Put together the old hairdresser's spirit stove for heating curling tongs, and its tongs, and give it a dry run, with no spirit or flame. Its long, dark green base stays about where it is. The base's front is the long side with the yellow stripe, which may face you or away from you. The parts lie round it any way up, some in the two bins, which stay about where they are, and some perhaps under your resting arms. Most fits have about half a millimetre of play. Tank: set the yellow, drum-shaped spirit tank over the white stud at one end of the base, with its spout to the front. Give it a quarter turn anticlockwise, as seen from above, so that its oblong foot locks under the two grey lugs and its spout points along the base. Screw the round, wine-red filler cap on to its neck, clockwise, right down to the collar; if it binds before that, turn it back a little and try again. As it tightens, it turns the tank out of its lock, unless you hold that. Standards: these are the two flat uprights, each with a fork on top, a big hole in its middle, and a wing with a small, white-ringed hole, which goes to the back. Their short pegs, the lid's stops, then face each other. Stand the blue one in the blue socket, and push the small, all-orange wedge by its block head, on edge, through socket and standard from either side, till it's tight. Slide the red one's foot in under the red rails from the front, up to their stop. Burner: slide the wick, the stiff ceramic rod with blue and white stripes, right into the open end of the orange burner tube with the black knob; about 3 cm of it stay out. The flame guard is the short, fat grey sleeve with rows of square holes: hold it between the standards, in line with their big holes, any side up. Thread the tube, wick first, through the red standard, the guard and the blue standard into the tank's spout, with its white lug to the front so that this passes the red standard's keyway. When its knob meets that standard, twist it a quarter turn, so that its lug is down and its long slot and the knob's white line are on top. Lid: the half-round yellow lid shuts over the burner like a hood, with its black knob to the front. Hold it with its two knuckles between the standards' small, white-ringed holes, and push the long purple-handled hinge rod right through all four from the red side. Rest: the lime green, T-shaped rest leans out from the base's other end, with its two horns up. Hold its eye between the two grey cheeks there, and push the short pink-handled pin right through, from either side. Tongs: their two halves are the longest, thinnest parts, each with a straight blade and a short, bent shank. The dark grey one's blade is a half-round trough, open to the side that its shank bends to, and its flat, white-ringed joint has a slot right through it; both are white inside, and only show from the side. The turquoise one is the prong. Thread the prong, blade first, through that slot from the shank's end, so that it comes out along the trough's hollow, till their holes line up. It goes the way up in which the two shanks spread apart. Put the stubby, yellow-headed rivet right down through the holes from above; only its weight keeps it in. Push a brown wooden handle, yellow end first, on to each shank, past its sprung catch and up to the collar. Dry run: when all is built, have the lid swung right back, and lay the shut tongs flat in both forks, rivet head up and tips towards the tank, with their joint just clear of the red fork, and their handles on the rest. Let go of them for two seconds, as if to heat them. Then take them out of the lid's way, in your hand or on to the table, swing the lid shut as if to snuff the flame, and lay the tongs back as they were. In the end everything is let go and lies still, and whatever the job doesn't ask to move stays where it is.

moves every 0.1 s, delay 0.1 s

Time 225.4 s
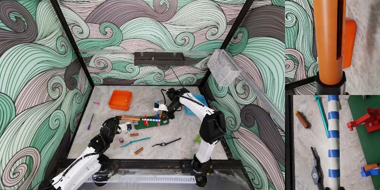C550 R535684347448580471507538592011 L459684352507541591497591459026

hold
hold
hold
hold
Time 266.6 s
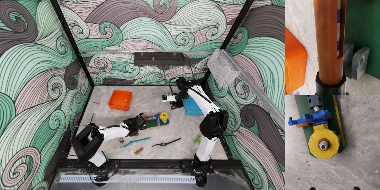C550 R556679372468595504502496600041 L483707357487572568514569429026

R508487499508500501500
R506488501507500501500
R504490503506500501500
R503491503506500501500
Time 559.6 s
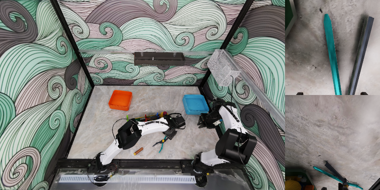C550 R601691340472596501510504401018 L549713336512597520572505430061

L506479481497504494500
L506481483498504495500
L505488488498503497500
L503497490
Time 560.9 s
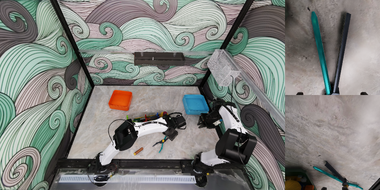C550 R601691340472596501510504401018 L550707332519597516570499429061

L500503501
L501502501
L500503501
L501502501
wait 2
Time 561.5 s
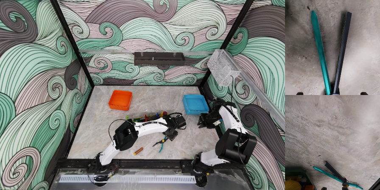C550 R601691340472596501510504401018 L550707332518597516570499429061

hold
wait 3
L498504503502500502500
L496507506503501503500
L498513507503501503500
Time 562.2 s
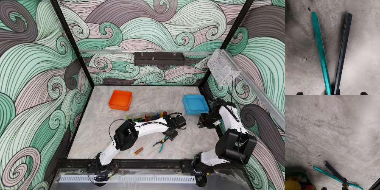C550 R601691340472596501510504401018 L550708332518597517570500429061

L501517507503501502500
L504523507
L505526507
L503522506
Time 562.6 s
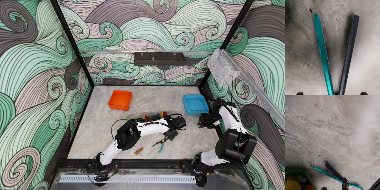C550 R601691340472596501510504401018 L551712334516597519570503428061

L502522504
L502519504
L502516503
L501516503
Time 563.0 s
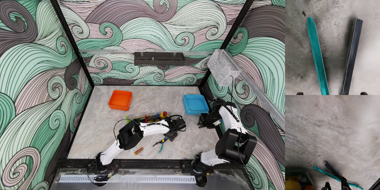C550 R601691340472596501510504401018 L552717335516597520569503428061

L500515503
L499513503
L497512502
L497510502
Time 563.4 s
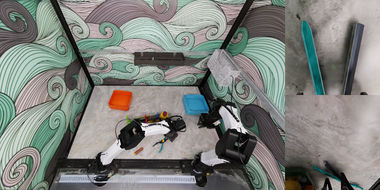C550 R601691340472596501510504401018 L554720335516597520569503428061

L499505499499500499500
L501500497497500498500
L500500497497500498500
L500500497497500498500
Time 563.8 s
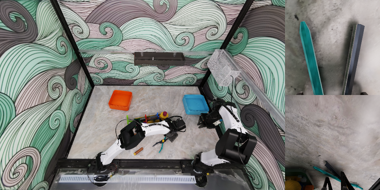C550 R601691340472596501510504401018 L554721335517597519569503428061

L499500498
L499500498
hold
hold
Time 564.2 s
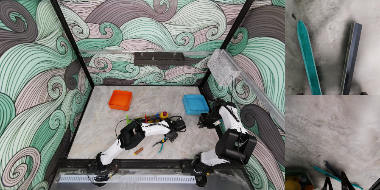C550 R601691340472596501510504401018 L554721335517597519569502428061

hold
L499498500
L500497501
L500497501500499499460
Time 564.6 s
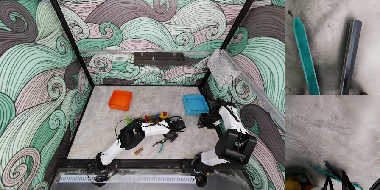C550 R601691340472596501510504401018 L554721334518597517569500428061

L500497501501499499460
L499497501501499500460
L499497500501499500478
L500498500500500500490
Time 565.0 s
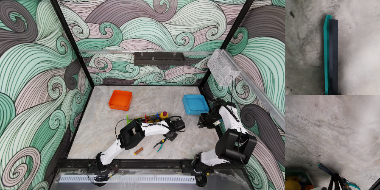C550 R601691340472596501510504401018 L554721334518597517569500428012

L500497500500500500489
L500497500500500500489
L500497500
L500497500
L500498500
L500498500
L501497500
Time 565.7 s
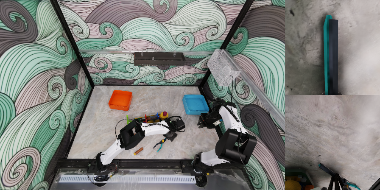C550 R601691340472596501510504401018 L553721334518597517569500428012

L501497500
L501497500
L501497500
L501498500
L501498500
L502498500
L501498500
L502498500
L502498500
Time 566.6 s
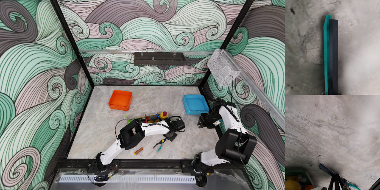C550 R601691340472596501510504401018 L553721334517597517569500428012

L502498501
L502498501
L502498501
L502499500
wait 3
R497501499501498500524 L501495500
R494501499502495501524 L501491499
R489502497504489502513 L498477500
R484503496507484503500 L493465501
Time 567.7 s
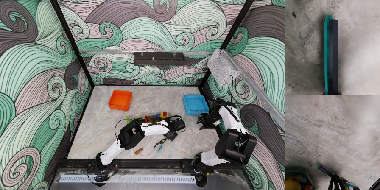C550 R601691340472596501511504401041 L554719334518597518569500428012

R485501497507485503500 L492471500
R483499498508484503500 L486470501500499501490
R483499500509484503500 L479472502500499503490
R481501498509482504500 L474471503500498504490
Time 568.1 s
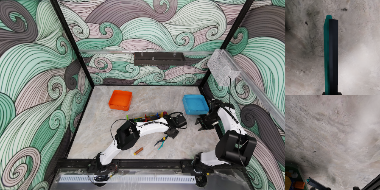C550 R598692338471596501524508403041 L554707334522596519569498428012

R480501498509482505500 L470468506501498504490
R481500499509481505500 L467467507502498503490
R480500499510481505500 L466467508502498503490
R484499500508486504500 L473481506502499504490
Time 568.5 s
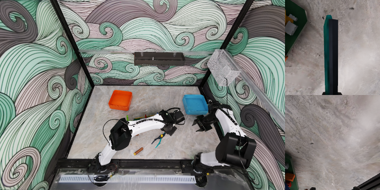C550 R593693337468595501539514409041 L547694336523595521571498430012

R484499499508486504500 L469488506502499506490
R483499499509485504500 L466492505501499507490
R481501498509482505500 L460488507502499507490
R484500499508486505500 L468491507502499506490
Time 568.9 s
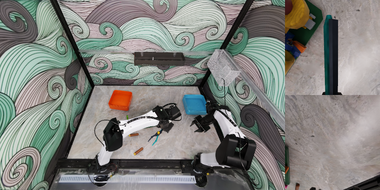C550 R590694337466594502550520416041 L540685337523594523573499432012

R484499500508486505500 L466490507502499505490
R483499499509485505500 L464492507502500506490
R480500498510482505500 L458492508502499507490
R484499499508486505500 L467495507502499506490
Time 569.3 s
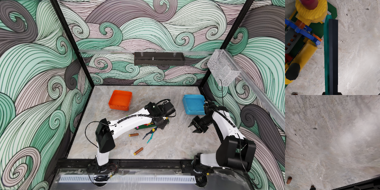C550 R586694336463593502560525424041 L531677339523594526575500433012

R483499500509486505500 L466496507502499505490
R483499500509485505500 L463499507502500506490
R480500498510483506500 L456498509502499506490
R484499499508487506500 L467500508502499506490
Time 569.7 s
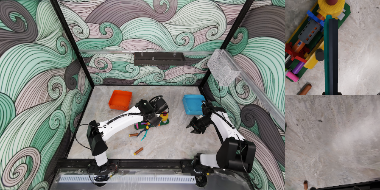C550 R583695335461592502569530434041 L521671341523593529576502435012

R483499499508486506500 L467501508503500505490
R482499499509485506500 L464506509502500505490
R479499498510483506500 L456507511502499506490
R483499498509487506500 L469505511502499504490
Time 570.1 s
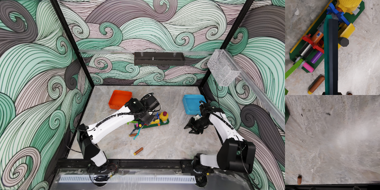C550 R579696334458591501575535444041 L509668343522592533578504438012

R483498499509486506500 L471507509503500503490
R482499499509485506500 L467513509503501504490
R479499498510483507500 L458516512503499504490
R483499499508487506500 L472511512503500503490
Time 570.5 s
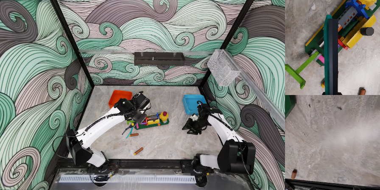C550 R576696333456590500581540456041 L497667344520591537580506441012

R483498499509486506500 L476513512503501502490
R482498499510485507500 L476519513503502501490
R479499497511483507500 L466525514503501502490
R483498498509487507500 L477519512
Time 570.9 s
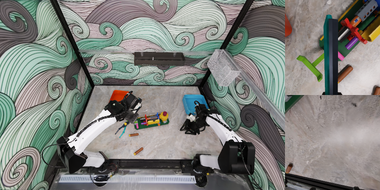C550 R572697333453589500584544469041 L485669346518590540582509444012

R483497499509486507500 L482520513503503500490
R482498499509485507500 L482526514503503500490
R479499497510483508500 L473534515503501500490
R477500496511482509500 L473538515503501500490
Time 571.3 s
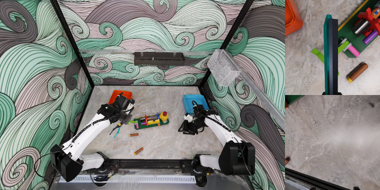C550 R569697332451587499586548483041 L475674348517589543584510446012

R476499496511481509500 L479538515504503499490
R477498498511482509500 L486536515504504499490
R476497498513480510500 L492531514504504499490
R474499497514478511500 L496527514504504499490
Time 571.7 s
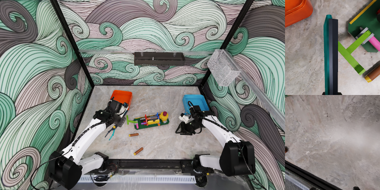C550 R564698331448585497585552501041 L465685349515588544585511449012

R471499495514475511500 L500518513504504499490
R470499495515474512500 L502512511503503499490
R470499496515475513500 L504507509502503499490
R471501495515475513500 L504507508
